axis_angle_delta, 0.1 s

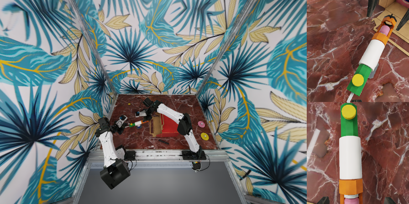R 286 148 152, -10 55 -83, 95 29 8, 55. L 211 285 184, 59 -51 -62, -67 -74 -2, 0. Camera -105 62 890, 63 -2 -78, -1 -100 2

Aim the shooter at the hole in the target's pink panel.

right position: -0.6 0.5 -0.5; rotation: -0.45 0.02 0.89 2.4; gripper: 5.6
left position: -0.1 0.0 0.2; rotation: -0.90 -0.42 -0.12 3.4; gripper: 0.0
